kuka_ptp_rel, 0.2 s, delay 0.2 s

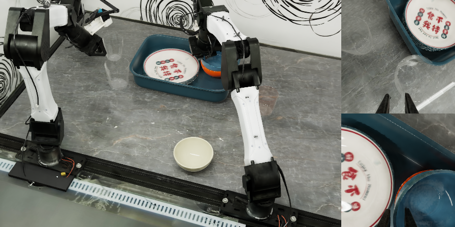R joints 30 144 136 -58 3 0, 503 -10 92, 37 17 -91, 50 -87 4, 17. L joints 12 89 60 -35 28 31, 367 300 136, 48 -36 -80, -47 -87 11, 20. Camera -765 -302 1089, 68 22 -70, 31 -95 0

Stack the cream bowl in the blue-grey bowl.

R: PTP_REL {A1 1.10, A2 -7.17, A3 -10.51, A4 3.87, A5 0.78, A6 -0.41}
R: GRIP(17.3)
L: GRIP(20.6)
